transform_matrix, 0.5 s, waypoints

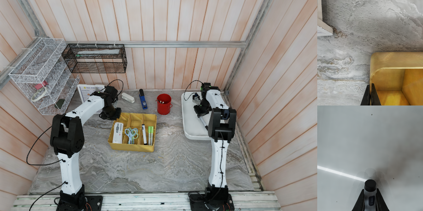R 490 -336 26, 8 5 -100, 32 -95 -2, 16. L 439 199 73, 19 -3 -98, -9 -100 1, 3. Camera -124 -59 878, 64 -1 -77, -1 -100 0
right matrix: 0.944 0.319 0.080 0.490 0.317 -0.948 0.045 -0.336 0.090 -0.017 -0.996 0.026; gripper: 0.016
left matrix: 0.977 -0.092 0.191 0.439 -0.088 -0.996 -0.026 0.199 0.193 0.009 -0.981 0.073; gripper: 0.003

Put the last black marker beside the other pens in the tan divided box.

right matrix: 0.833 0.295 0.467 0.454 0.200 -0.949 0.244 -0.218 0.515 -0.110 -0.850 0.182; gripper: 0.000
left matrix: 0.980 -0.101 0.171 0.433 -0.100 -0.995 -0.013 0.200 0.172 -0.004 -0.985 0.069; gripper: 0.000
